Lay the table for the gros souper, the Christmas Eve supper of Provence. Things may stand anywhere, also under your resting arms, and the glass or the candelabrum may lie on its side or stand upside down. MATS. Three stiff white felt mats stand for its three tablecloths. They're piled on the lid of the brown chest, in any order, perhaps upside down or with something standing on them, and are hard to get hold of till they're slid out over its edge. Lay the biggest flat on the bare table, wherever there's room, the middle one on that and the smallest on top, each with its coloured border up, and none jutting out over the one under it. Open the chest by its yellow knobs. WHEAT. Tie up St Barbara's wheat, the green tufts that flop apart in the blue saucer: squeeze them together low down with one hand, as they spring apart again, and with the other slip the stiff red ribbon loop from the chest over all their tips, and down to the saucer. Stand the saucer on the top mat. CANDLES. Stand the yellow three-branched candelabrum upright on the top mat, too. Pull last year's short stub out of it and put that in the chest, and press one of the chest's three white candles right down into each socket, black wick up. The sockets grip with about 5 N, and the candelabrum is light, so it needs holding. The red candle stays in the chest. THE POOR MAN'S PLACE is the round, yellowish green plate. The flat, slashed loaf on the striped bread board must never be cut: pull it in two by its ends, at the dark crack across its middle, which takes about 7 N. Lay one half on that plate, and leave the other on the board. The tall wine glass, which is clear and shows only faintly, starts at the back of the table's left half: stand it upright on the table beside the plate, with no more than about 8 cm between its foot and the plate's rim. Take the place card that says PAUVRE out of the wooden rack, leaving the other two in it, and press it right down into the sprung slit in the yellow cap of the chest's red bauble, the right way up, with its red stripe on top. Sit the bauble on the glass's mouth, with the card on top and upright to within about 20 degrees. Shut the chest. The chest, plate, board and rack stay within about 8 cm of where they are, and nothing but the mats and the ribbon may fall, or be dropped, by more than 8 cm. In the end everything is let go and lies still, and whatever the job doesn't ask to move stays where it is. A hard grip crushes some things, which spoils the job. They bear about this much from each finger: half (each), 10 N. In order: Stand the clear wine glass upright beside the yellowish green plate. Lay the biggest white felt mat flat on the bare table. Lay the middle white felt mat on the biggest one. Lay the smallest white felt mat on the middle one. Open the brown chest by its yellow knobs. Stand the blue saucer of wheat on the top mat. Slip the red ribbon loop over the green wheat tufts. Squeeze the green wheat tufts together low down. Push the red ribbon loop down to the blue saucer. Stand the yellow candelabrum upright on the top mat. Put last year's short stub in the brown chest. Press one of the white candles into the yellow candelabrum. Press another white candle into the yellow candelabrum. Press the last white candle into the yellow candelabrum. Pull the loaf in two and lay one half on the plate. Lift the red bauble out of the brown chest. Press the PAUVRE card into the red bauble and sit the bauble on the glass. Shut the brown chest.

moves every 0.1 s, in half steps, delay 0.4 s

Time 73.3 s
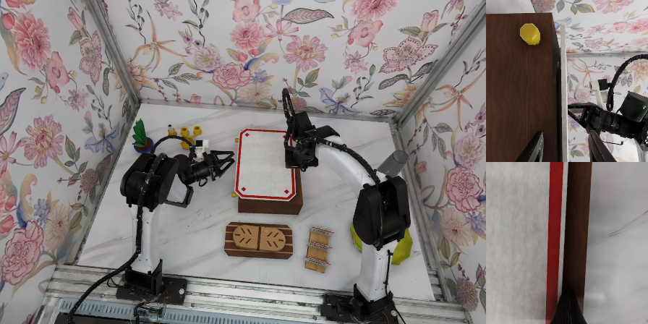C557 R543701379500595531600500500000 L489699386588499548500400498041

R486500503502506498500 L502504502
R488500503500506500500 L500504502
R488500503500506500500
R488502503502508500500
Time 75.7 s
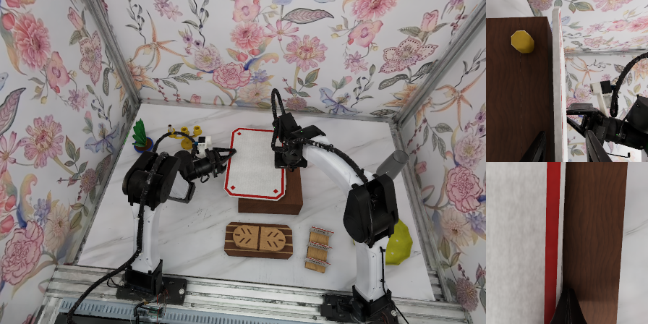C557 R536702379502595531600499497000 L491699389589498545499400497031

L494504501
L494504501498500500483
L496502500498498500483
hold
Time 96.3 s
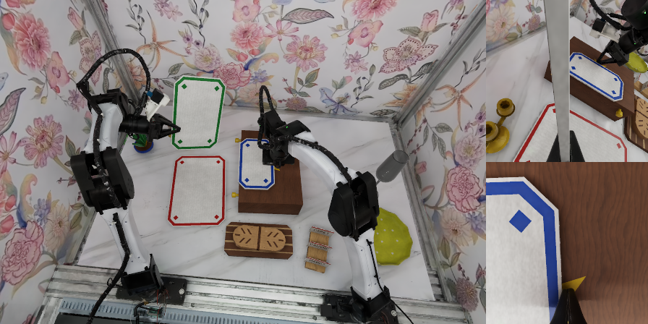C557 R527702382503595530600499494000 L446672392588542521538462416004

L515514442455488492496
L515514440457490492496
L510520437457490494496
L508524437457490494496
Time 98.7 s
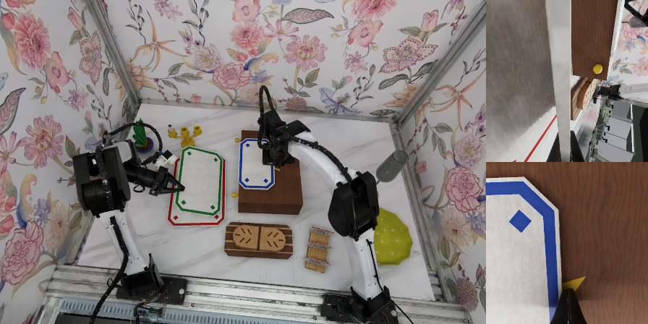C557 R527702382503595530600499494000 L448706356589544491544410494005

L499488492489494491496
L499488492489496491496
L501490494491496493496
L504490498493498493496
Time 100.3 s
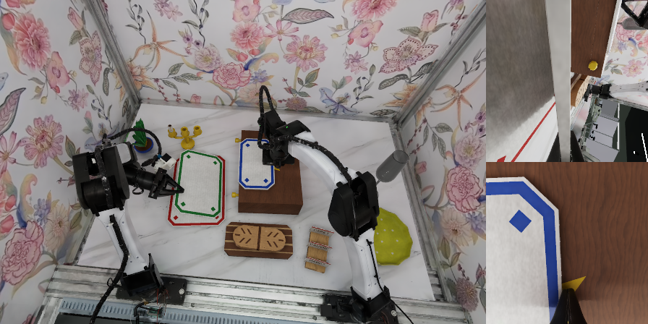C557 R527702382503595530600499494000 L448705354591539489540408501004

R466498499500498500500 L501530508
R456500500500496500500 L503534508502498504496
R460504498 L500534504503500506514
R466506497 L500530502501500506500
R482506498 L498532500499500510514
R490506499 L496534496497500512500
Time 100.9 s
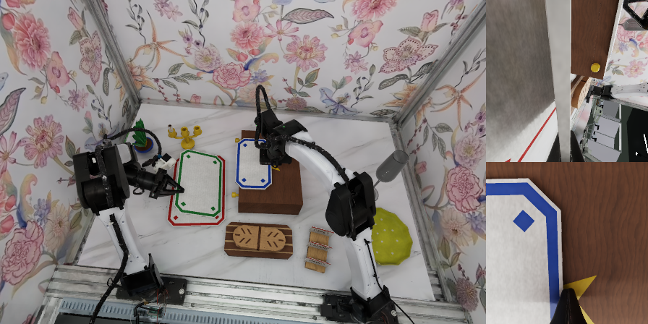C557 R523701382502595531600500496000 L448707355591540490540408500004

R498508498 L493538495497500516510
R502508498 L489540495498502518508
R502508498 L487540493498504520500
R502508498 L488538495498504520500
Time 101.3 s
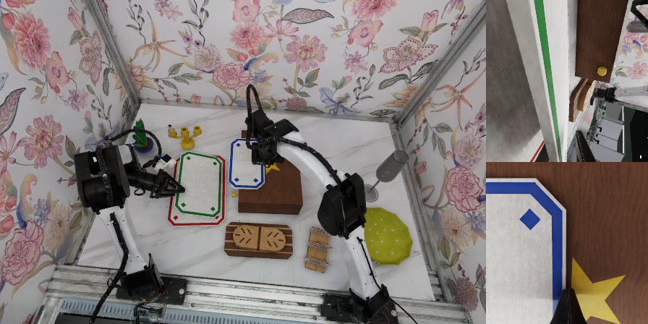C557 R517701382501595531600500498000 L447710356591541492541409499019

R502508498 L485538491498504520500
R502508498 L485536487498504520500
R502508500 L475530486498506518500
R502508498 L465522485497506516500
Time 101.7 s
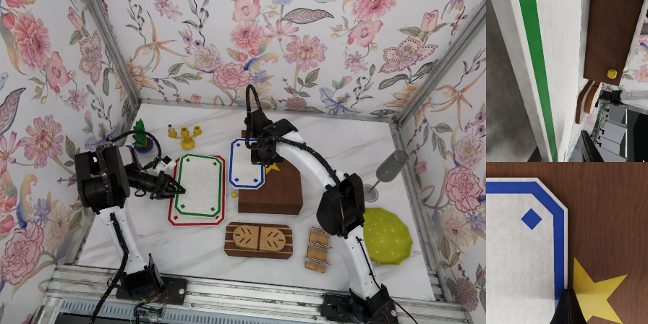C557 R517701382501595531600500498000 L447713356589545492546411500027

R502508498 L449516491497504512500
R502508498 L441510493497506510500
R502508498 L447508493497506508500
R502508500 L461506490497506506500
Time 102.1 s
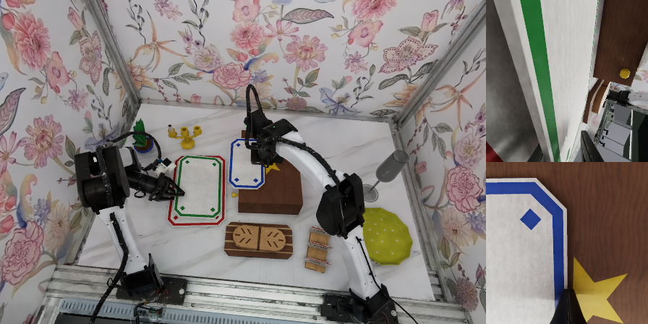C557 R517701382501595531600500497000 L445717355586550491550413500027

R502508500 L481496488494506505500
R502506498 L491488491494504503500
R502506500 L509474507498498498500
R502506498 L522464522501490492500
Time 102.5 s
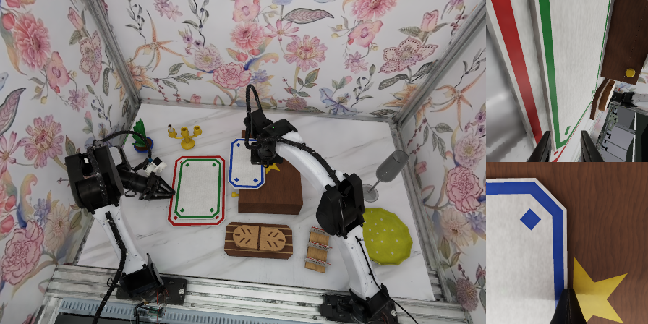C557 R517701382501595531600500497000 L436717357585552494552415501027

R502506498 L544462542505482486500
R502506500 L559460557508478479500
R502506500 L566462564512478479500
R502506500 L570464566514476479500
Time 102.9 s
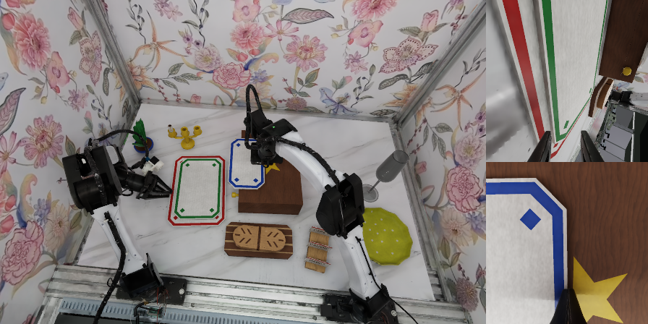C557 R517701382501595531600500497000 L435715358586551494551414502027

R502506498 L570466568516476476500
R502506498 L560468561516480480500
R502506498 L558468559518482482500
R502506498 L555468557517482484500
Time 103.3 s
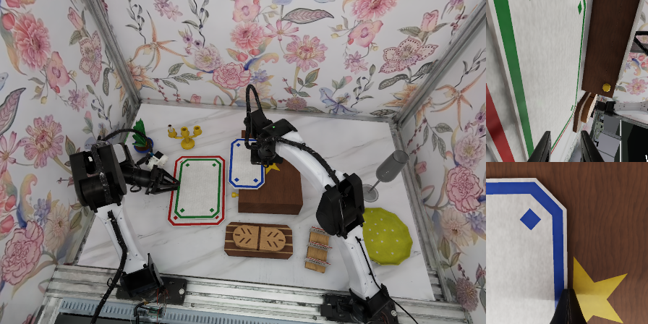C557 R517701382501595531600500497000 L443712364591542502542409506027

R502506498 L551466554519484486505
R502506500 L547462554521488486505
R502506498 L539462553521488488500
R502506500 L535462549521490488500
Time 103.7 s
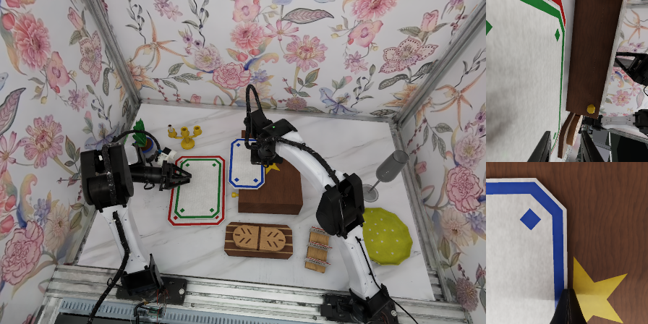C557 R517701382501595531600500497000 L451711370594533511533406507027

R502506498 L534458545521490490500
R502506498 L532454545523492490500
R502506500 L532450543523492490500
R502506498 L532446541525492490500
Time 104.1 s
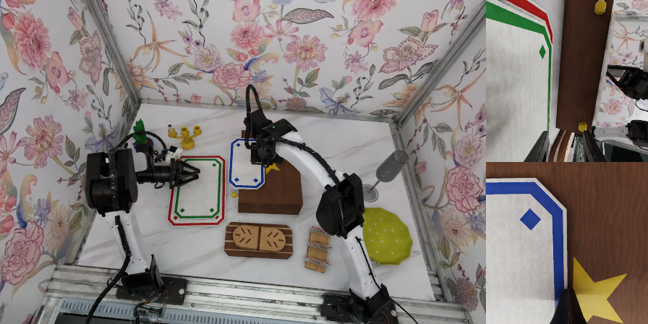C557 R517701382501595531600500497000 L458710374595527518526404509031

R502506498 L532444537525492492505
R502506498 L531442535527494491505
R502506500 L534446537527492491500
R502506500 L535454535525490492500
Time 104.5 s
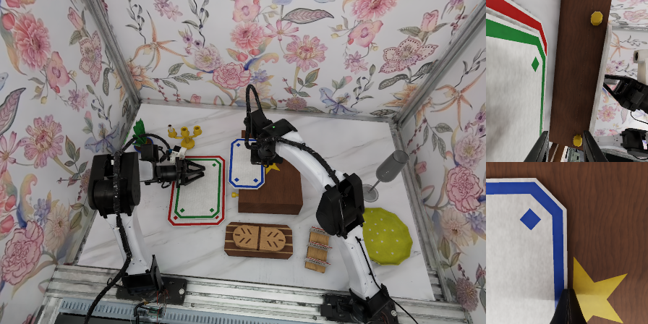C557 R517701382501595531600500497000 L463711378595522524520403511031

R502506498 L539466535521488490500
R502506500 L541476536517486490500
R502506500 L542474540517484488500
R502506500 L540466543521482488500
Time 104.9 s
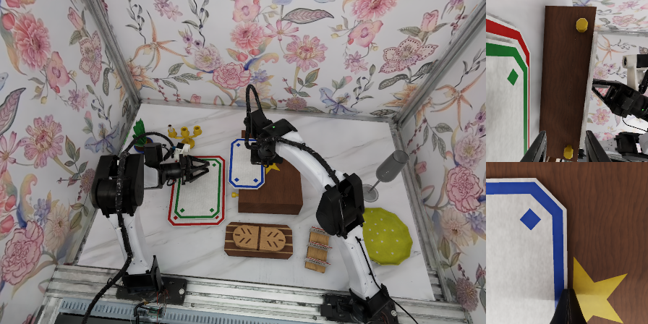C557 R517701382501595531600500497000 L468707380595516527514401508035

R502506498 L538460541523480488500
R502506498 L527456536523482490500
R502506498 L521450534525482490500
R502506500 L517452535525484492500
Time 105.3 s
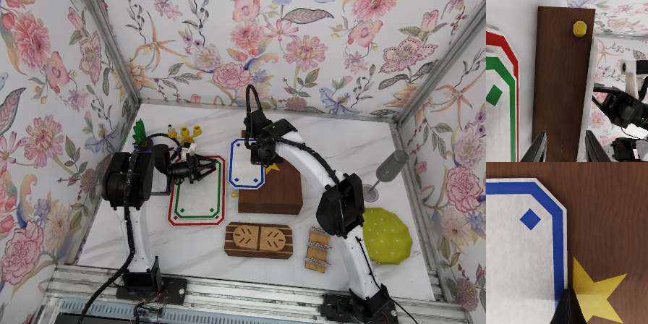C557 R517701382501595531600500497000 L474708383595511529509401510035

R502506500 L519454532523484492500
R502506498 L521456530523486492500
R502506498 L521456528523486490500
R502506500 L516458527523488492500
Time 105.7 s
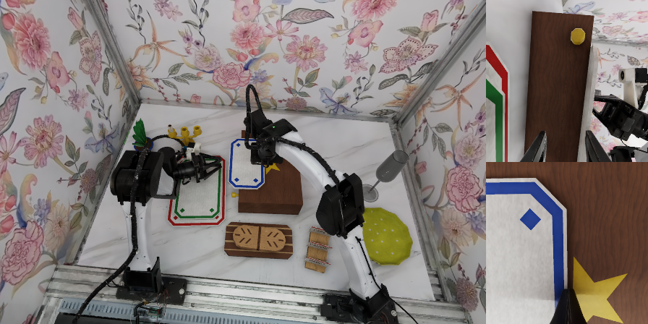C557 R517701382502595531600500497000 L478708385594508532505401510035

R502506498 L512456525523488492500
R502506500 L510454523524488494500
R502506498 L508454519524490494500
R502506498 L507458515522490494500
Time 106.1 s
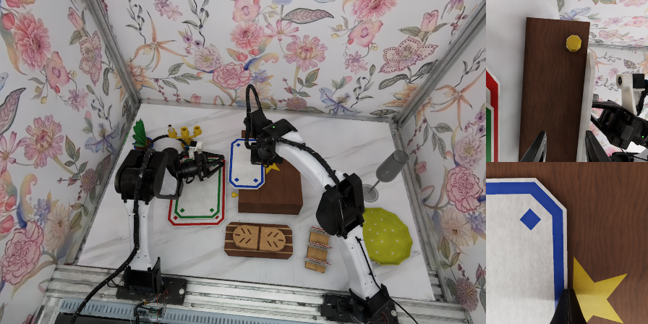C557 R517701382502595531600500497000 L480708387593506535503400509035

R502506498 L507460515522492494500
R502506498 L507460515522492496500
R502506500 L507462513522492496500
R502506498 L507462511522494496500
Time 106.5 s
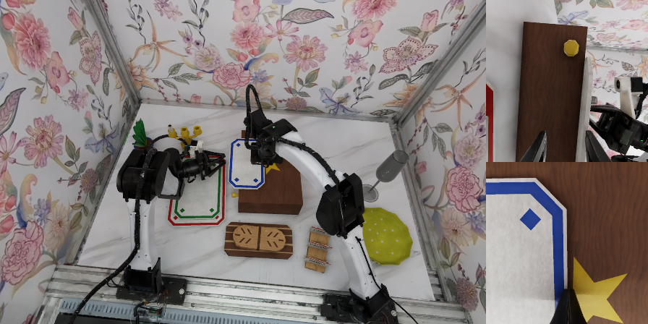C557 R517701382502595531600500497000 L481707389593504537501400509035

R502506498 L503466508520494496500
R502506498 L501472506516496497500
R502506500 L498480502512498499500
R502506500 L500486500508500499500
